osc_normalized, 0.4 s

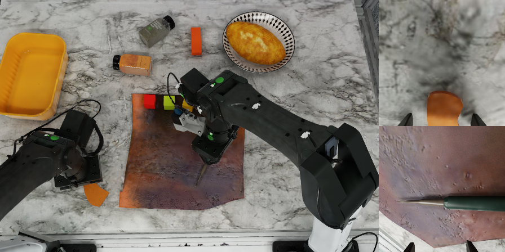R 232 -67 75, -22 3 -98, 80 -57 -20, 43. L 193 243 13, 1 0 -100, 20 -98 1, 51. Camera 4 3 863, 36 -2 -93, -1 -100 2

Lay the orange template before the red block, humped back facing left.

[-0.011, 0.004, 0.014, -0.115, 0.131, -0.814, 0.05, 0.000, 0.000, 0.000, 0.000, 0.000, 0.000, -0.08]
